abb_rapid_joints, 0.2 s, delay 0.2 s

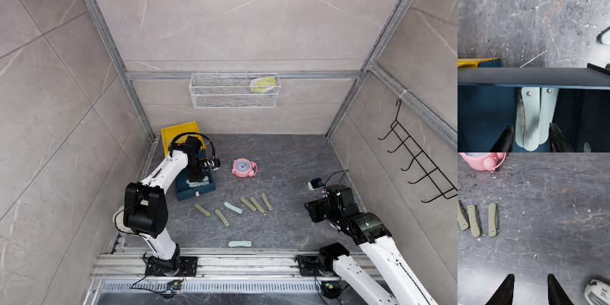R joints 17 34 39 -54 1 1, 189 -252 168, 62 17 -77, 26 -97 0, 34. L joints -12 97 79 -61 3 60, 346 217 132, 18 -10 -98, -94 -30 -14, 34. Camera -135 70 875, 65 1 -76, 0 -100 -1
T_ROB_R: MoveAbsJ [16.5,34.4,38.8,-54.4,0.9,0.6], vmax, fine, tool0;
T_ROB_R: g_MoveTo 33.5;
T_ROB_L: MoveAbsJ [-12.0,96.6,79.1,-60.7,3.5,60.4], vmax, fine, tool0;
T_ROB_L: g_MoveTo 33.8;

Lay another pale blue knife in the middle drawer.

T_ROB_R: g_MoveTo 33.0;
T_ROB_L: MoveAbsJ [-18.6,99.5,102.5,-81.0,3.5,60.0], vmax, fine, tool0;
T_ROB_L: g_MoveTo 33.2;
